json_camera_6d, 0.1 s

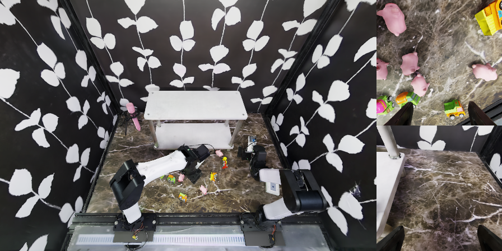R 361 133 959, 9 -40 91, 100 1 -9, 92. L 11 259 826, 5 56 83, 75 53 -40, 68. Camera 906, 1 -63 -78
{"right": {"position": [0.361, 0.133, 0.959], "rotation": [-0.028, -0.917, -0.398, 0.996, 0.010, -0.093], "gripper": 0.092}, "left": {"position": [0.011, 0.259, 0.826], "rotation": [0.664, -0.638, 0.390, 0.746, 0.532, -0.401], "gripper": 0.068}}

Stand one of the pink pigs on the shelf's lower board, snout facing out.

{"right": {"position": [0.361, 0.133, 0.959], "rotation": [-0.028, -0.917, -0.398, 0.996, 0.010, -0.093], "gripper": 0.092}, "left": {"position": [0.049, 0.294, 0.802], "rotation": [0.758, -0.419, 0.501, 0.645, 0.597, -0.477], "gripper": 0.067}}
